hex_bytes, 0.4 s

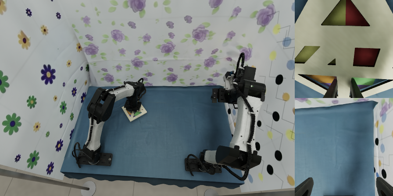R 374 652 432, 3 89 45, 100 1 -8, 94. L -101 947 511, -5 99 -11, 97 2 -23, 19. Camera 967, 0 83 55, 100 0 0

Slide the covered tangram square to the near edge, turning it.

8008008008008008000008058048087FA807806CF8
